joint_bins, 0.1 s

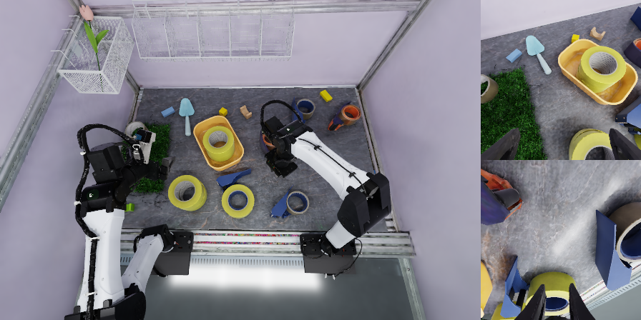R joints 34 103 85 -76 -8 85, 249 -108 116, -13 9 -99, -79 -61 5, 23. L joints 12 50 54 -48 23 21, 265 288 233, 71 -25 -65, -33 -94 1, 91. Camera 0 0 851, 38 3 -93, 2 -100 -3

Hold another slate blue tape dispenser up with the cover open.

122 123 121 127 127 113 67 128 128 128 128 128 128 254
